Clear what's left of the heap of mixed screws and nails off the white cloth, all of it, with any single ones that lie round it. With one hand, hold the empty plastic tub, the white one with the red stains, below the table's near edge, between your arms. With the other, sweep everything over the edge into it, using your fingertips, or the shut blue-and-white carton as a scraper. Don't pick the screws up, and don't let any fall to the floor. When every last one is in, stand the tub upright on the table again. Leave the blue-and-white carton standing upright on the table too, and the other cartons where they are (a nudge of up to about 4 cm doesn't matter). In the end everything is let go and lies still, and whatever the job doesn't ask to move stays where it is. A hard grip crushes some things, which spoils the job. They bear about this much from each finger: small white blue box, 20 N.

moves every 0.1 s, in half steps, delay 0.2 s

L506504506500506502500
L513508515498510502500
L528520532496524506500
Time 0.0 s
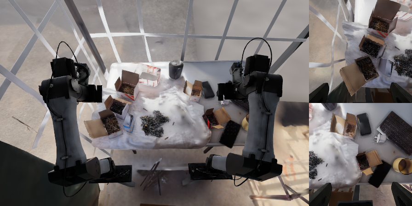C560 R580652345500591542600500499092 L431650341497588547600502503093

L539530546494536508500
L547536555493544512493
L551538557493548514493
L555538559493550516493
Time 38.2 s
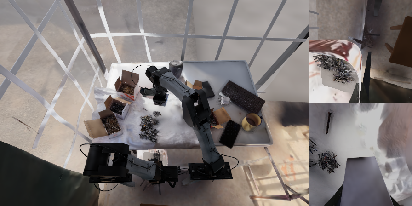C560 R508712374503600505517495598044 L503738278510598518514517402003

R504500504 L498500500
R504500502
R504500502
R504500502
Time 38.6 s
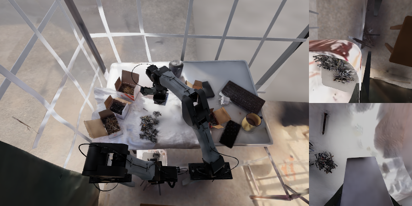C560 R508712375503600505516495598044 L503738278510598518514517402003

R504500502
hold
hold
hold
hold
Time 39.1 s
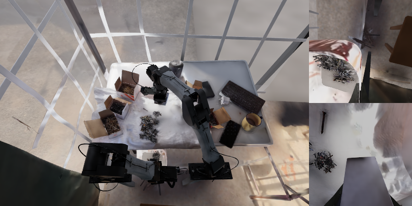C560 R509712375503600505517495598044 L502738278510598518515517402003

R496510500500494500500 L502502500
R494520502500490500500 L504502500
R492534498498486498500 L508502500
R490546495498486498500 L512502501
R493546482498488498500 L514500499
R498542468496492498500 L518500499
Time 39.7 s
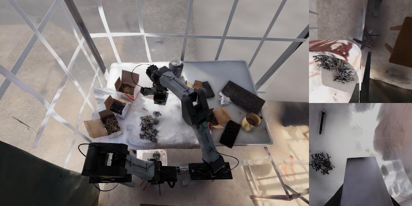C560 R508714376502600506512494599044 L503738278510598518515517402003

R501530448494496498500 L518502501
R496510436 L518502501
R493504409 L514502501
R490506391 L514502501
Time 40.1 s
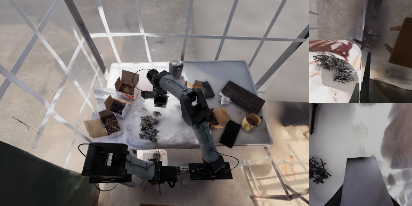C560 R509720373502600506510494599044 L503738278511598518515517402003

R491506383 L514502501
R493504409 L510502501
R495504410496504500500 L504502500
R496502406
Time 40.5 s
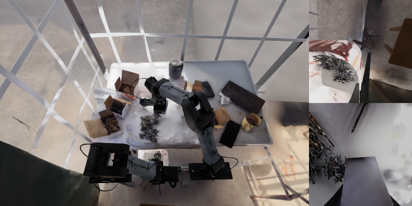C560 R507720360503600505507494600044 L505738278511598518515517402003

R497504386494504500500
R496504406494504500500
R495502408494504502500
R498502404496504502500
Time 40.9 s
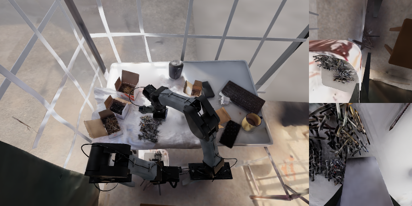C560 R507720348504600506507494600044 L505738278511598518515517402003

R497502386494504502500
R497502408496504502500
R499502410496504504500
R500502404496504504500
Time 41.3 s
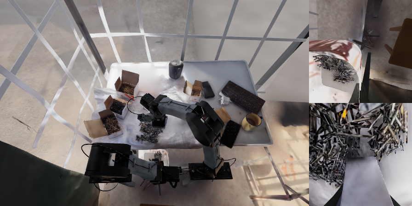C560 R506720337505600506507493600044 L505738278510598518515517403003

R501502386494504502500
R499502408494504502500
R501500410496504504500
R502498406496506504500
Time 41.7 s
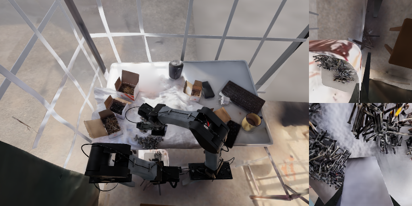C560 R505720325505600507507493600044 L505738278510598518515517403003

R502498390496504504500
R501498414496504504500
R504488428496506504500
R506478438498508504500
